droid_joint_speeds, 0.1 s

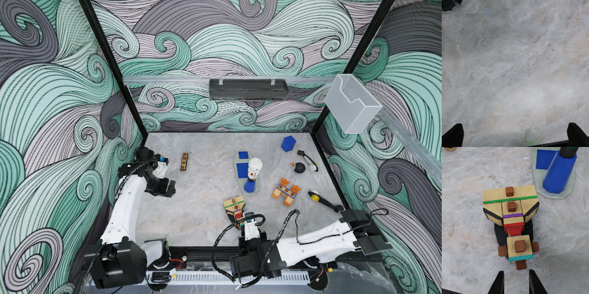R joints 100 86 52 -51 52 86, 87 -35 113, 77 18 -62, 21 -98 -3, 21. L joints 7 69 65 -73 4 16, 228 314 169, 25 -5 -97, -17 -98 0, 98. Camera -138 68 869, 66 -1 -75, 0 -100 0

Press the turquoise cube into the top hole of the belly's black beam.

[-0.42, 0.16, 0.48, -0.35, -0.59, -0.08, 0.86, 0.00, 0.00, 0.00, 0.00, 0.00, 0.00, 0.00]
